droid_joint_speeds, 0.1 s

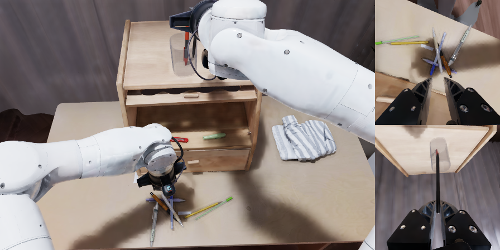R joints 42 -61 -12 -90 -27 -20 58, 584 -17 597, 88 16 -44, -13 99 11, 7. L joints -6 -60 28 -95 1 -4 -64, 412 95 98, 3 1 -100, -38 92 0, 21. Camera 9 -3 983, 58 2 -81, 0 -100 -3

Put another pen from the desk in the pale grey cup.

[-0.03, -0.09, -0.02, 0.13, -0.09, -0.02, -0.09, 1.00, 0.01, 0.02, 0.00, -0.03, 0.02, 0.03, 0.02, 0.75]
